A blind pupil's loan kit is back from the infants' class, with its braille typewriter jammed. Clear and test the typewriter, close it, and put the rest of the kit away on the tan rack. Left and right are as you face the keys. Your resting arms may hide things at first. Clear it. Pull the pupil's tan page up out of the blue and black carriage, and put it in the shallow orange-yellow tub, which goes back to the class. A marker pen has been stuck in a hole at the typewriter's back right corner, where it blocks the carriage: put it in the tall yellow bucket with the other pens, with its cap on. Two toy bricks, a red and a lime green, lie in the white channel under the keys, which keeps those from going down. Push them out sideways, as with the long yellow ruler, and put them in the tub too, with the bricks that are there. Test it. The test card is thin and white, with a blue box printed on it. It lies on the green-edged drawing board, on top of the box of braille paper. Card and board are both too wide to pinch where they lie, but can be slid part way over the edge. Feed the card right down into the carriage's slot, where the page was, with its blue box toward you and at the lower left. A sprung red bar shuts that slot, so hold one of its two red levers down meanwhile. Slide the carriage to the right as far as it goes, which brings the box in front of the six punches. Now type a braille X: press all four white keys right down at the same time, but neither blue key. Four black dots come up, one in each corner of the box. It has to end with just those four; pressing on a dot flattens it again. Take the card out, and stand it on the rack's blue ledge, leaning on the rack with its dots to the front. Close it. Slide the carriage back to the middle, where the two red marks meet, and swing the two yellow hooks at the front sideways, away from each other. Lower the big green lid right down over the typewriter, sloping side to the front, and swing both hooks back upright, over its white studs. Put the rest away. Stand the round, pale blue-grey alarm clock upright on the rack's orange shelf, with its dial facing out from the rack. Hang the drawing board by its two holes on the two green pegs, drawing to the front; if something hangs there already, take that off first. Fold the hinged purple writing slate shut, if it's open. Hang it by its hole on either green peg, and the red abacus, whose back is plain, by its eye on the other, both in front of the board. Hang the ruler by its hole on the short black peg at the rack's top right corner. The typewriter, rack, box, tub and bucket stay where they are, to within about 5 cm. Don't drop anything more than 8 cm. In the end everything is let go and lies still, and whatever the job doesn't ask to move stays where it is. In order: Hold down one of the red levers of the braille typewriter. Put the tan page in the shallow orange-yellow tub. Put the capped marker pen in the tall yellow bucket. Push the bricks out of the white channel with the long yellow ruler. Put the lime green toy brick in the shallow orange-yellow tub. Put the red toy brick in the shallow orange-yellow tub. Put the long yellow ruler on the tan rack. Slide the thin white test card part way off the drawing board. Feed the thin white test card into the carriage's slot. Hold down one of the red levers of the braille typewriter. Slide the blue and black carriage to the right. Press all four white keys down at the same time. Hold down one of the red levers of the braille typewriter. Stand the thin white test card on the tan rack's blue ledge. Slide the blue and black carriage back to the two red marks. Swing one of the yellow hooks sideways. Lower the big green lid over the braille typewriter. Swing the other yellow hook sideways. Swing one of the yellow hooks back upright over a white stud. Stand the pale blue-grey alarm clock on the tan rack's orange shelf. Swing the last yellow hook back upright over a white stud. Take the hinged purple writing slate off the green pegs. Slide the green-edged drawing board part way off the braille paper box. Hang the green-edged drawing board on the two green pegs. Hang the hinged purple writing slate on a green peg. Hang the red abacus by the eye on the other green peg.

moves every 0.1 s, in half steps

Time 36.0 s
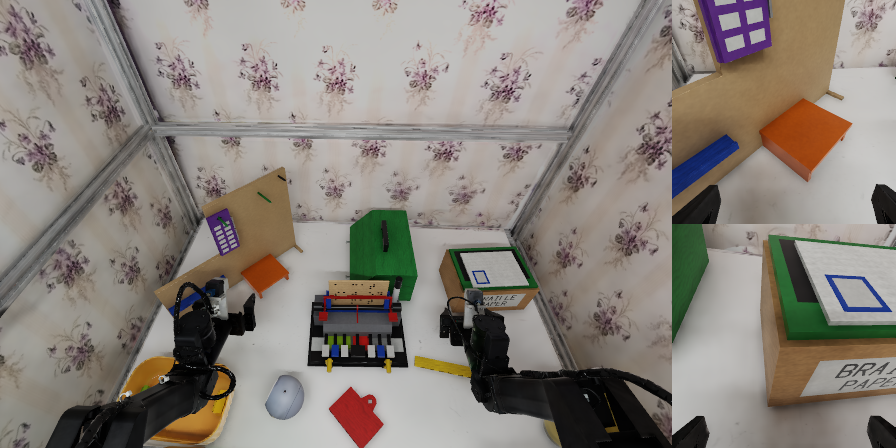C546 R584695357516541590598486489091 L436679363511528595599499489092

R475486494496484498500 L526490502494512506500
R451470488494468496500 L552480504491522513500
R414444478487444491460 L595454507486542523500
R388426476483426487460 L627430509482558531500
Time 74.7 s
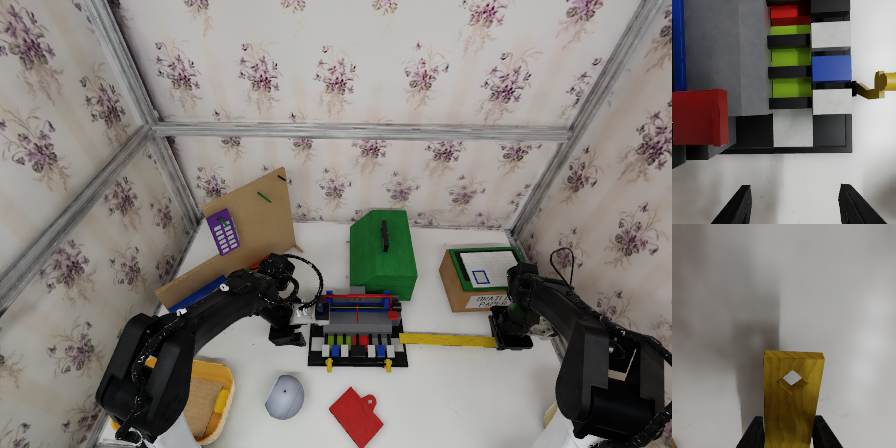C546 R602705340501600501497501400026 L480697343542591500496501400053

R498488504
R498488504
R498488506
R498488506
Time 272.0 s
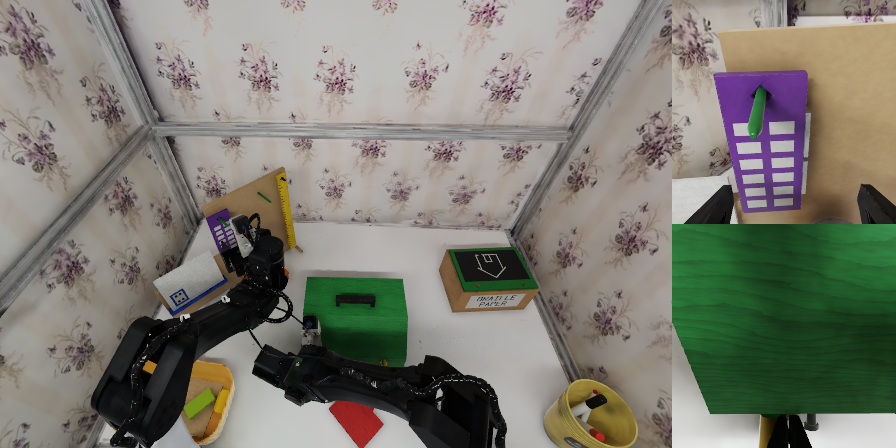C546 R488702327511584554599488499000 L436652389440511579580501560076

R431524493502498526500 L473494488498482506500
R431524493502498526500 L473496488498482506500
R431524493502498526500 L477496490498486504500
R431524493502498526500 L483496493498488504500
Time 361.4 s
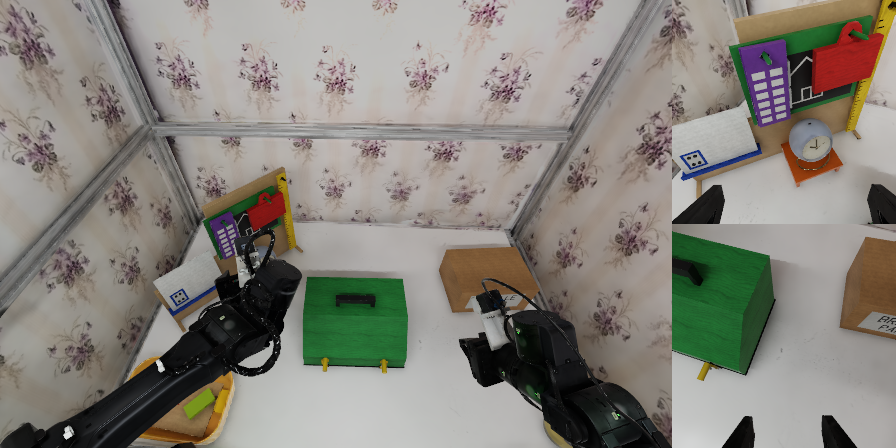C546 R565655319481571568597500526038 L452641357464536586593504537087

L494532472495498490500
L495528482494498500500
L495524484492500505500
L495522484492500507500
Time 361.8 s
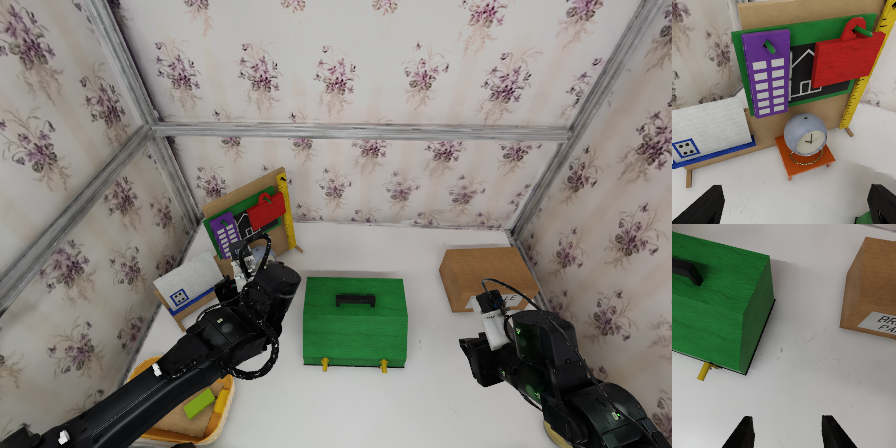C546 R565655319481571568597500526038 L453643355466538586593497538087

L495522484493500509500
L493518486494500506500
L493510490496500506500
L494500494
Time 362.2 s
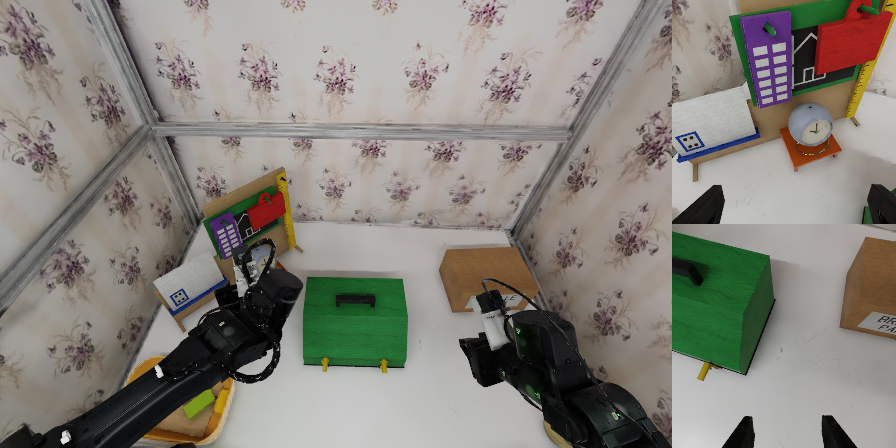C546 R565655319481571568597500526038 L452646353466541585593501537087

L496494498
L496496498
hold
hold
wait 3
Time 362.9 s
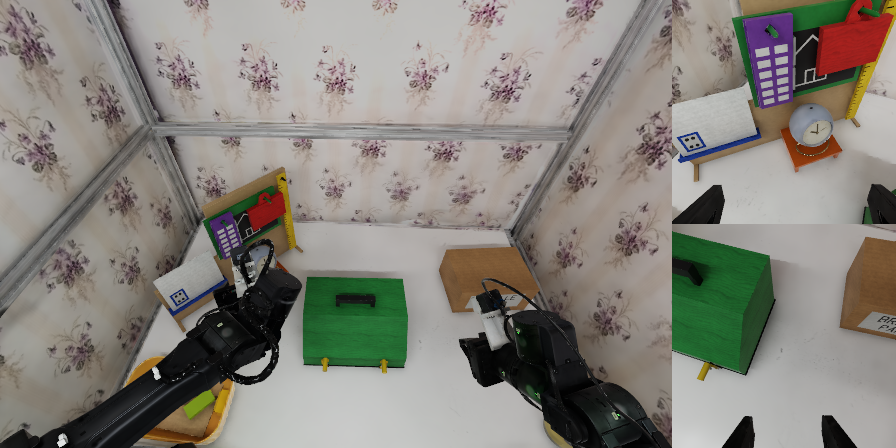C546 R565655319481571568597500526038 L452646353466540585593500537087

hold
hold
hold
hold
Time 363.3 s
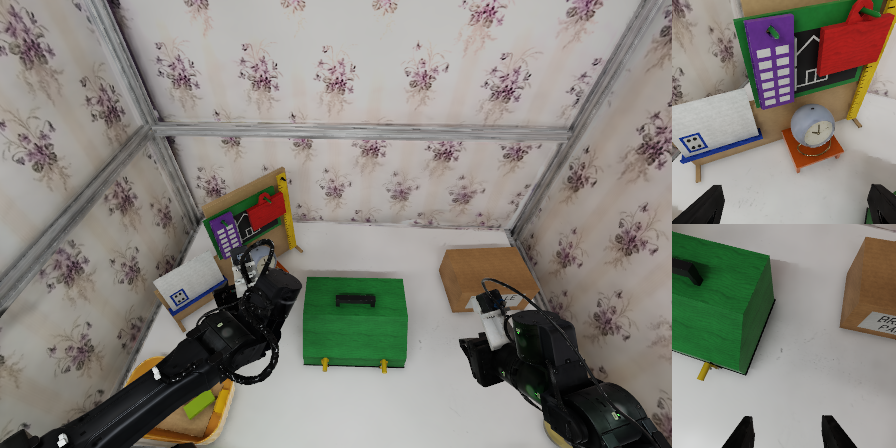C546 R565655319481571568597500526038 L452645353465540585593501537087

hold
hold
hold
hold
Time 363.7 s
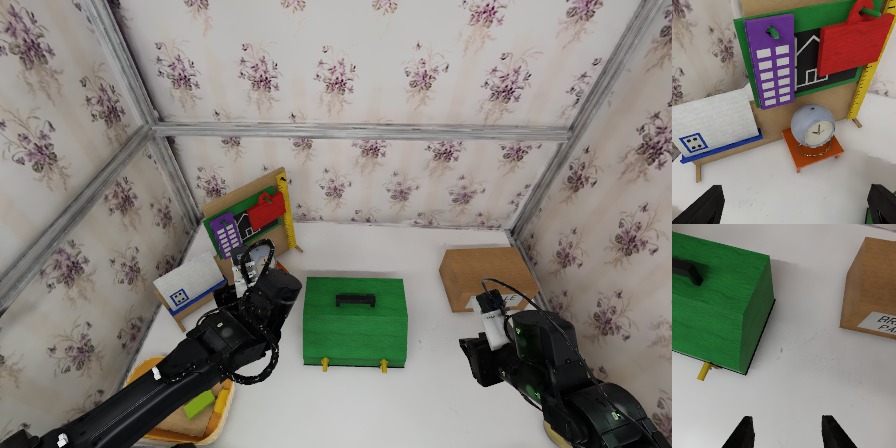C546 R565655319481571568597500526038 L452645353465540585593501537087

hold
hold
hold
hold
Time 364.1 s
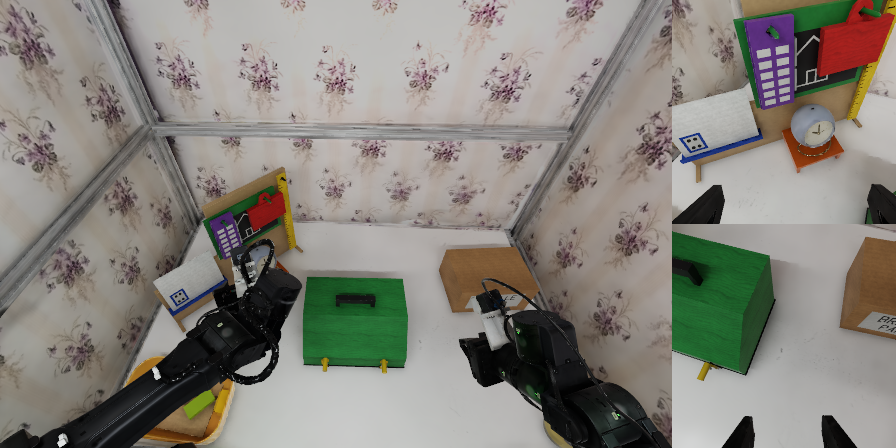C546 R565655319481571568597500526038 L452645353465540585593501537087

done
